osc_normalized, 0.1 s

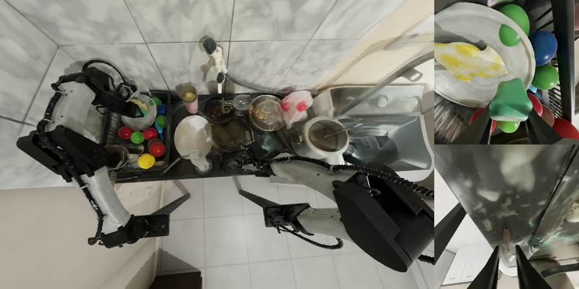R 221 -244 20, 5 -28 -96, 99 -10 8, 25. L 514 379 95, 11 -22 -97, -35 -92 17, 46. Camera 172 10 666, 27 -5 -96, -6 -100 3

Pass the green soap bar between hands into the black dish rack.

[0.001, 0.000, 0.002, 0.000, 0.000, 0.000, 0.47, -0.008, 0.000, -0.005, -0.002, 0.007, 0.000, 0.98]
